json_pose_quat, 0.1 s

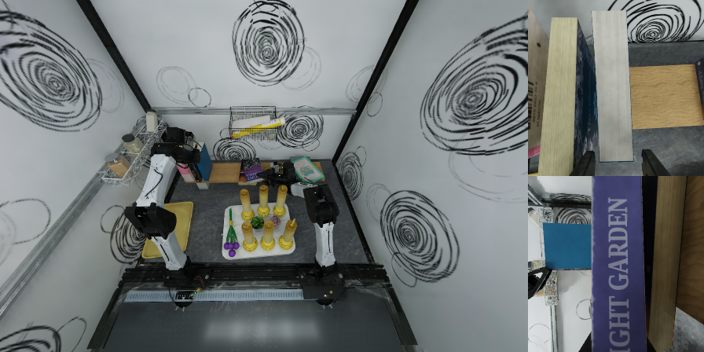R 482 -19 156, 31 94 -17, -1 -17 -98, 27. L 485 301 299, 63 -2 -78, -1 -100 2, 37. Camera -110 -40 885, 63 -1 -78, -1 -100 0
{"right": {"position": [0.482, -0.019, 0.156], "rotation": [0.634, -0.757, 0.103, -0.117], "gripper": 0.027}, "left": {"position": [0.485, 0.301, 0.299], "rotation": [0.010, 0.943, -0.003, 0.331], "gripper": 0.037}}

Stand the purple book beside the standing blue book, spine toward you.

{"right": {"position": [0.479, -0.023, 0.142], "rotation": [0.624, -0.764, 0.124, -0.103], "gripper": 0.010}, "left": {"position": [0.460, 0.301, 0.313], "rotation": [0.012, 0.947, -0.004, 0.322]}}
